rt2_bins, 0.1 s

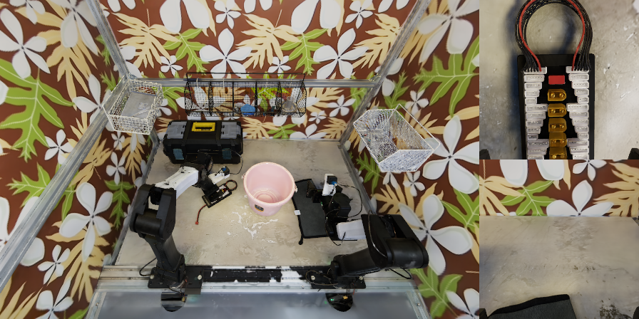R 360 -302 118, 98 -1 -21, -1 -100 1, 93. L 352 182 64, 18 -29 -94, -82 -57 2, 93. Camera -116 65 882, 63 0 -78, 0 -100 0

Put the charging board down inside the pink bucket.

0 128 128 128 128 128 128 0 129 127 124 128 128 128 0
